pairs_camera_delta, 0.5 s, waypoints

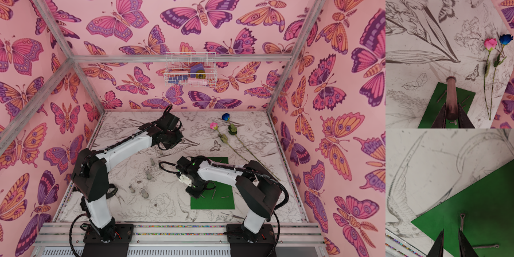R 20 311 836, -2 68 73, 60 -58 55, 18. L -70 59 885, 34 17 93, 75 -64 -16, 13. Camera 882, -1 -63 -78

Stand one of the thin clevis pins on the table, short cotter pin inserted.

R: position x=+2 y=-5 z=+19 rotation rx=+3.4 ry=+1.7 rz=-0.4 grip=+1 | L: position x=-25 y=+17 z=+40 rotation rx=-17.4 ry=-18.5 rz=-11.2 grip=-13
